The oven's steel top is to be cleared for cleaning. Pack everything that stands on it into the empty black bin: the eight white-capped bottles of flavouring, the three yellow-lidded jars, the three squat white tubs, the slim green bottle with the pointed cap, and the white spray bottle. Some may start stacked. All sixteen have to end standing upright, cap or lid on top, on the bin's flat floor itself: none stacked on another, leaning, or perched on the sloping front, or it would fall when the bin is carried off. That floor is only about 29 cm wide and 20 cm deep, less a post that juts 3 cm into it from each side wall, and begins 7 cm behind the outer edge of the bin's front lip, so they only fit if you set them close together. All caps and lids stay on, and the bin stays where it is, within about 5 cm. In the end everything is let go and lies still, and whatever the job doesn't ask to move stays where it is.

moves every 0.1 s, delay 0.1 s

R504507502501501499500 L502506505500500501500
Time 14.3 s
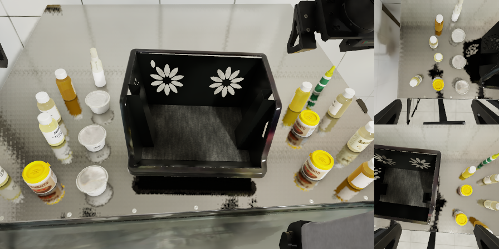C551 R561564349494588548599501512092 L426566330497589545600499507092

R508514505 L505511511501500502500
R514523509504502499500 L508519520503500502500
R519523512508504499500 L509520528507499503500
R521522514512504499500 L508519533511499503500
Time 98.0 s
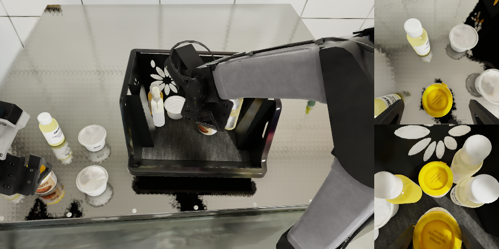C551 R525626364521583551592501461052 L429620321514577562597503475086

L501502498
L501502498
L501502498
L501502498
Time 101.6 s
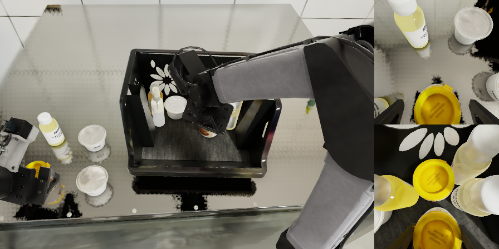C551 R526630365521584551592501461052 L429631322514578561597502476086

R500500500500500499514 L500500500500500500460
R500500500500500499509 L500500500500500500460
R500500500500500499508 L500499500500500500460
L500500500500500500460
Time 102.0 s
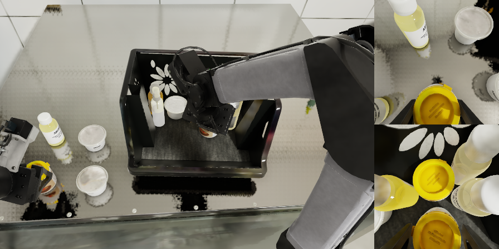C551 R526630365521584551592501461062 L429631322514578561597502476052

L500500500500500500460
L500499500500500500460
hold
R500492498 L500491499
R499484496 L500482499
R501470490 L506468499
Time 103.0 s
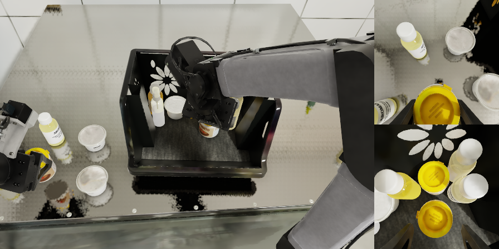C551 R526621361520584551593500462061 L434619323513577563597504474052

R525453463501503500500 L529468494494489498490
R528460465500503499500 L527471494495487498490
R529464466499502498500 L525471495496485499490
R532467468499502498500 L525471496498484499490
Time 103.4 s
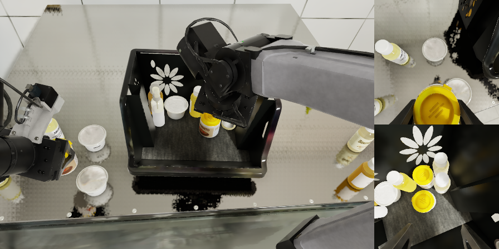C551 R531607352520583553592503461061 L448610322515580558597501474052

R535468471 L525472497499483500490
R539469475 L525476499499483500490
R543471478 L525479500500482500490
R543474481500500499500 L525483502500481501490
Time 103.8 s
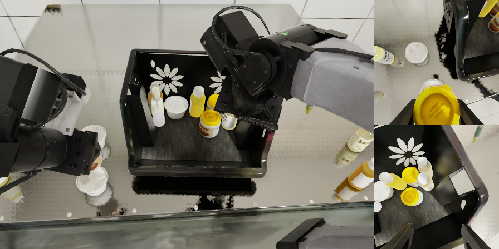C551 R541598345522582553591502459061 L462604320513582556598500478052

R541476483 L526484504501481501490
R539480486499497500500 L526485508503481500490
R538483488499496500500 L527485511504482500490
R536486492499495501500 L527488515505482500490
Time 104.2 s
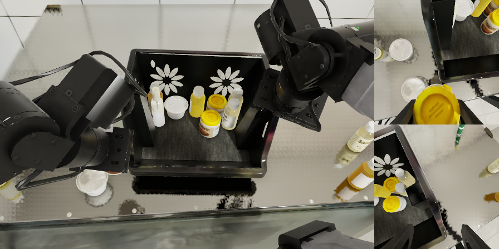C551 R557592341527581552589500454061 L475604320507585553599501486052

R535488495500494501500 L528490518506483500490
R534491499501493501500 L527493524506483500490
R531492503503492502500 L526495528507484500490
R530494508505492502500 L524496535508484499490
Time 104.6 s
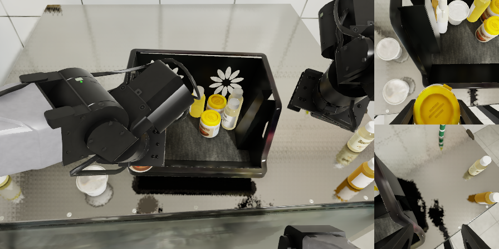C551 R573591338530583547587497451061 L487605323499585552600502498052

R530496513507492502500 L523497540510486499490
R529499516507491501500 L520498545511487498490
R530502519507491501500 L519499547511487499490
R530505522507492501500 L515501549511488499490
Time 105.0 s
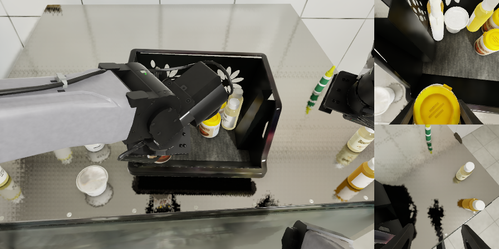C551 R586591338531583547586497449061 L495610331492585553600504508052

R531506523508493500500 L512502551511488499490
R532507524509493500500 L508505551510489500490
R533507525509493499500 L507506550510489500490
R534508526509494499500 L505509548510491500490
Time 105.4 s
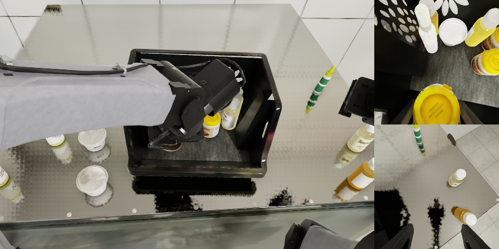C551 R599597341530583546586497449061 L501617343488583554598503517052

R534508526509494498500 L503512545510492500490
R534509525510495498500 L500510537509493501490
R533509524510495498500 L500506532508494501490
R522504521510495498500 L500497525508496500490
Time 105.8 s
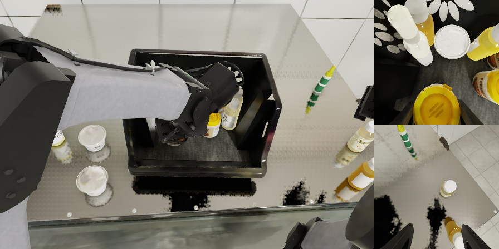C551 R610603345530583547586498449061 L502625352484582555597503523052

R519503520509495498500 L499494522508496500490
R516502519509495498500 L497494519508497501490
R517504518508496499500 L496497517507497502490
R513502515508496499500 L495497516506497502490
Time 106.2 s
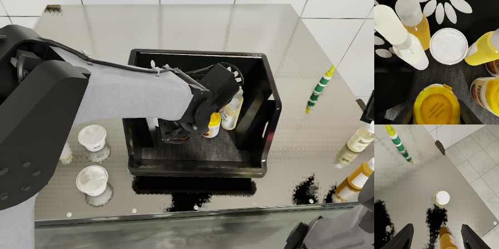C551 R617607348530582548586498450061 L504627355485581557597501524052

R510500515508496499500 L493496514505497503490
R508498514508496499500 L492495512505497503490
R507500513507496500500 L493494511505497503490
R506501512507497500500 L493494511505497503490
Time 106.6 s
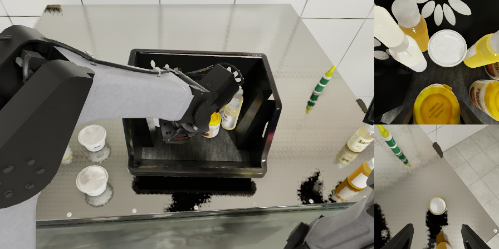C551 R620610349530582549587498450061 L504627356486581557597500524052

R505501512507497500500 L493495511504497504490
R504501512507497500500 L494495510504498503490
R504502511507497500500 L496495507503499502490
R502501509506497500500 L499494505
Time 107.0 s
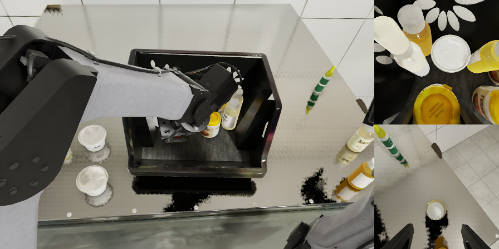C551 R622612351530581550587498450061 L502627357482579559596502526052

R501498508506497500500 L501495503
R500496508506497500500 L502496502
R500495508506497500500 L501498500
R500496508506497500500
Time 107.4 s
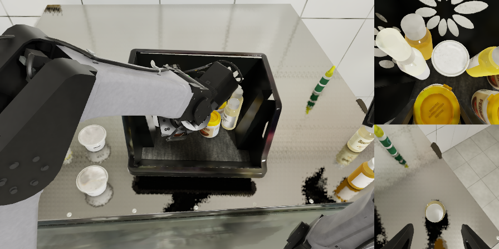C551 R623613351531581550587498450061 L502626359482578560596501527052

R500496508506497501500
R500497506505498501500
R499497504504498501500
R499498503
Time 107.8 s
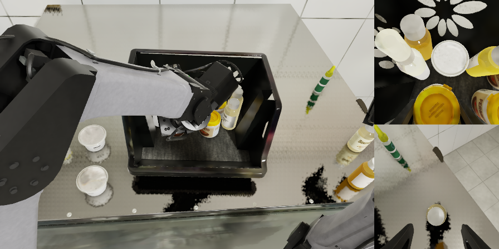C551 R623612352530579554588500452061 L502626359482578560596502526052

hold
hold
hold
hold
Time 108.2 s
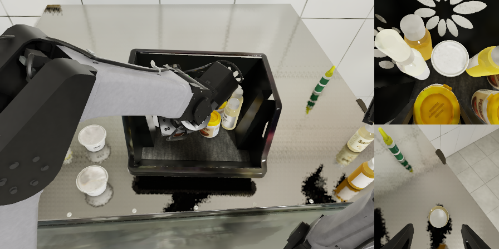C551 R622612353528578556588501453061 L502626359482578560596502526052

hold
R502508502 L499504503
R502514504 L499507506
R502516504 L499509506
R502516504 L499512505
R503511505 L500514503
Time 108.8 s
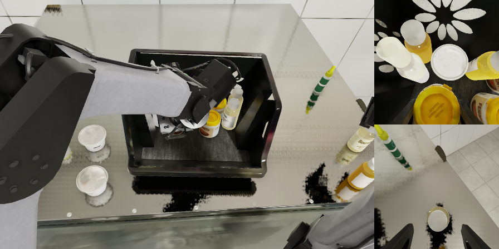C551 R623616354528579555588502453061 L502625360483577562596500527052

R503509506 L500517502
R502509505 L499518502
R501508505 L499517501
R501509505 L499515499
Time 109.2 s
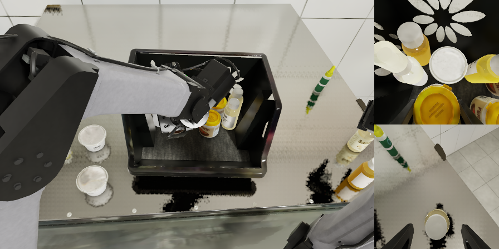C551 R624619354528578555588502453061 L502626362483576562596500527052

R501509505 L499514498
R500507504 L500514498
R499504503 L499514498497500501490
R499502502 L499513497497500501490
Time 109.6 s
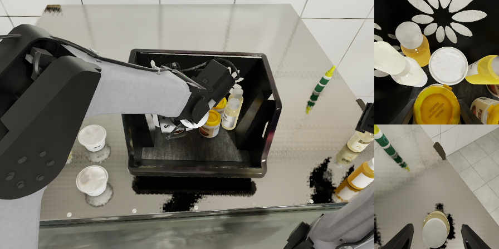C551 R624621355528578555588502453061 L502627362483576562596500527052

R499502502 L499508498
R499502501 L500504498
R499502501 L500503498
R499502500 L500502498
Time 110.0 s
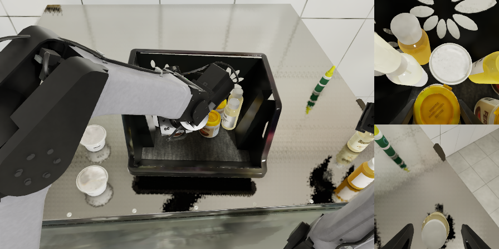C551 R625621355529578556588501453061 L502629362482577561596501527052

L500502499
hold
hold
hold
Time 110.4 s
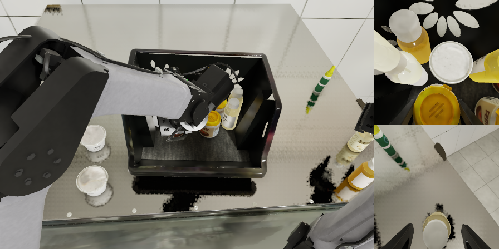C551 R624621356528578556588501453061 L502630361482578560596501526052

hold
hold
R500500500500500500460 L500499500500499500514
R500500500500500500460 L500499500500499500509
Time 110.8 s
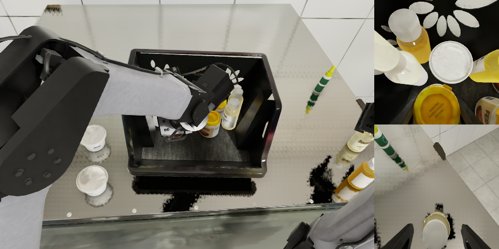C551 R625622355529578555588501452052 L502630361482578560596502526052

R500500500500500500460 L500499500500500500508
R500500500500500500474
R500500500500500500474
R500500500500500500474
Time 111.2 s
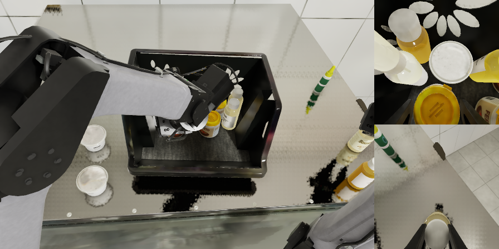C551 R625622355529578555588501452027 L502630361482578560596502526061

hold
R500491500 L500492497
R500483500 L501484495
R494468501500499500490 L502471489
R488454502500498499490 L503457484
R477441505502495498490 L502444475
R470432506503493497490 L501437468502501499500
R464434505504492498490 L495443462502502500500
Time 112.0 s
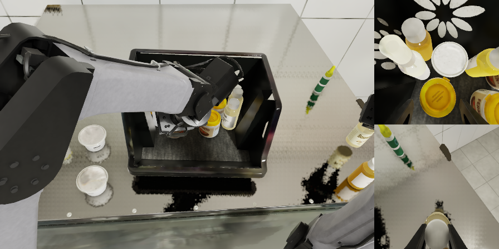C551 R620614357526580554590501456027 L503622358483578560596501526061

R461440502502492499490 L488451461501502501500
R461448499501493500490 L481461463
R462451498501493500490 L475470463499502504500
R472459497502495499490 L476482469498501505500
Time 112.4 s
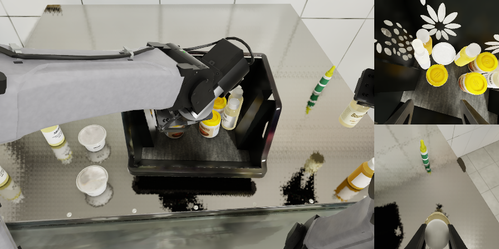C551 R608600360521579558594501465026 L503607349488577562597496523061

R473459496502495499490 L471485471498502505500
R471457497503495498490 L469484471499502505500
R476459498503496498490 L472486475499502504500
R474455498504495498490 L469484477499504504500
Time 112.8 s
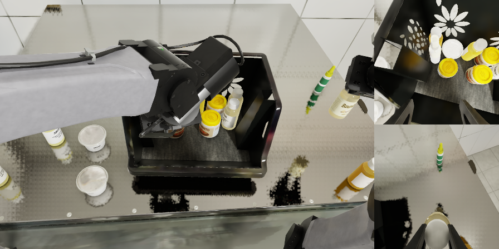C551 R599594361516580558596501472026 L496603342488578562597498523061

R472454497504495498490 L464486478499505504500
R478460496504496498490 L469492480498505505500
R474459496504495498490 L466491483498505504500
R473458495504495499490 L465494485497506504500
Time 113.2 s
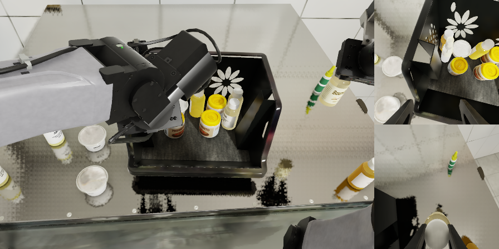C551 R591587363513579560598501478026 L488598338488577563598498521061

R465455497504493499490 L456497484496507504500
R462453497505492499490 L455495486497508503500
R462456495504493499490 L457496489497509502500
R462459494504493499490 L460499492497510502500
